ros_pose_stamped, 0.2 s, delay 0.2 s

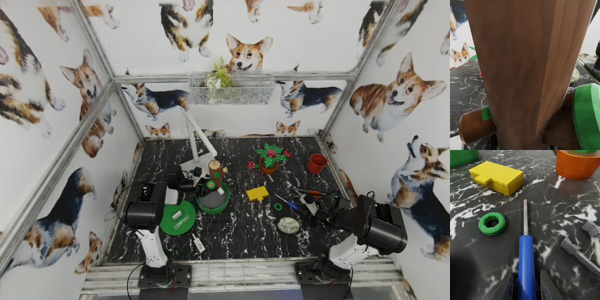R 261 -280 13, 58 65 -50, 75 -66 1, 28. L 340 113 131, 12 -99 -7, -99 -12 1, 51. Camera -129 70 893, 66 -1 -75, -2 -100 -1
right_pose: {position: {x: 0.2613, y: -0.2803, z: 0.0131}, orientation: {x: -0.786, y: -0.360, z: -0.459, w: 0.202}}
right_gripper: {position: 0.0283}
left_pose: {position: {x: 0.3397, y: 0.1128, z: 0.1312}, orientation: {x: 0.552, y: -0.482, z: 0.506, w: 0.455}}
left_gripper: {position: 0.0507}

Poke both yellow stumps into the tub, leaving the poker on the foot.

right_pose: {position: {x: 0.2607, y: -0.2793, z: 0.0135}, orientation: {x: -0.785, y: -0.361, z: -0.461, w: 0.202}}
right_gripper: {position: 0.0002}
left_pose: {position: {x: 0.3399, y: 0.1128, z: 0.1311}, orientation: {x: 0.552, y: -0.482, z: 0.506, w: 0.455}}
left_gripper: {position: 0.0416}
